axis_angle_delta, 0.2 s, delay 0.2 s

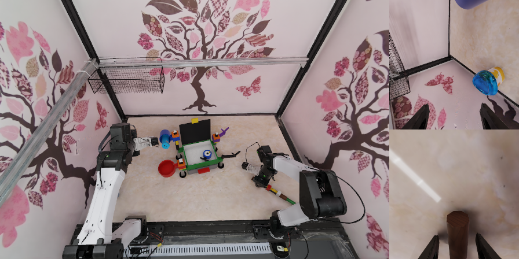R 222 -293 19, 0 -1 -100, 79 -62 0, 48. L 323 333 295, 78 19 -60, -61 -4 -79, 62. Camera -125 60 888, 64 -1 -77, -3 -100 -1

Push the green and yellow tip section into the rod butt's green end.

right position: 0.1 0.1 0.0; rotation: 0.93 -0.35 0.12 0.6; gripper: 4.8
left position: 0.0 0.0 0.0; gripper: 6.2
